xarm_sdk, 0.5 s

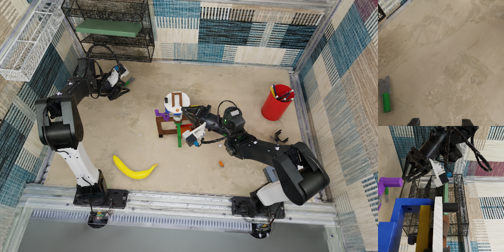R 280 -1 238, 39 92 0, -1 0 100, 7. L 455 275 132, 52 -58 -63, -79 -61 -9, 33. Camera -184 -28 946, 49 1 -87, 6 -100 2
right.set_servo_cartesian([279.6, -1.0, 238.4, 89.8, 0.4, 157.3])
right.set_gripper_position(65)
left.set_servo_cartesian([454.5, 275.2, 132.5, -171.7, -50.8, -58.9])
left.set_gripper_position(315)

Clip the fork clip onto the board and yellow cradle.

right.set_servo_cartesian([279.5, -0.9, 238.5, 89.8, 0.4, 157.3])
right.set_gripper_position(0)
left.set_servo_cartesian([504.1, 325.6, 87.2, -178.1, -43.1, -39.3])
left.set_gripper_position(317)
